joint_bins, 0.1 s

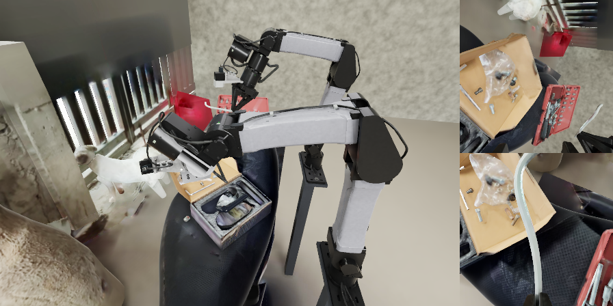R joints -3 80 89 -74 -13 -19, 310 -203 261, 42 22 -88, 34 -94 -7, 5. L joints -2 94 84 -42 51 -46, 399 91 255, 36 -78 -51, 22 -46 86, 42. Camera 235 607 625, 9 -82 -56, -99 -11 0

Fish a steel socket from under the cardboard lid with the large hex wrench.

133 128 127 129 126 130 0 126 122 121 134 128 126 116
